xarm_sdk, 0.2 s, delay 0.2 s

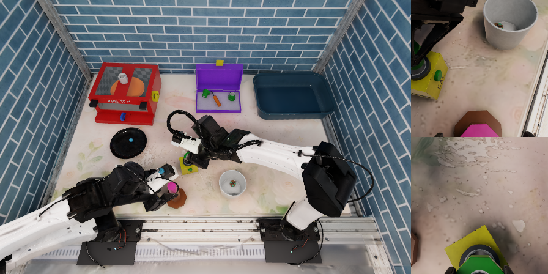R 234 41 110, 18 59 -79, 96 -29 0, 33. L 107 96 142, 32 -69 -65, -90 -43 2, 57. Camera -118 -8 833, 51 -1 -86, -1 -100 1
right.set_servo_cartesian([233.8, 41.4, 110.1, 179.9, -38.2, 73.4])
right.set_gripper_position(304)
left.set_servo_cartesian([107.3, 95.8, 142.0, 178.7, -49.3, -63.6])
left.set_gripper_position(526)

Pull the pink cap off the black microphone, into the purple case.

right.set_servo_cartesian([234.4, 43.1, 107.9, 180.3, -38.2, 72.7])
right.set_gripper_position(0)
left.set_servo_cartesian([110.8, 93.6, 136.5, 179.7, -49.7, -63.8])
left.set_gripper_position(535)
